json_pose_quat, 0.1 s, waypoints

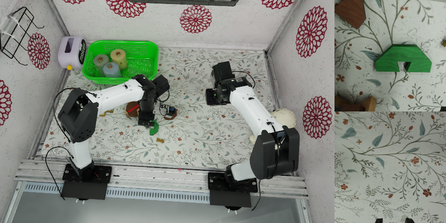R 319 -216 151, 38 7 -92, 16 -99 -1, 22. L 252 62 80, 1 1 -100, -100 2 -1, 93. Camera -164 -44 912, 48 3 -88, 6 -100 0
{"right": {"position": [0.319, -0.216, 0.151], "rotation": [0.020, -0.978, -0.077, -0.195], "gripper": 0.022}, "left": {"position": [0.252, 0.062, 0.080], "rotation": [0.006, -0.699, 0.716, -0.001], "gripper": 0.093}}

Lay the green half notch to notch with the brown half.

{"right": {"position": [0.319, -0.217, 0.151], "rotation": [0.020, -0.977, -0.075, -0.198]}, "left": {"position": [0.243, 0.052, 0.073], "rotation": [0.001, -0.706, 0.709, -0.005]}}
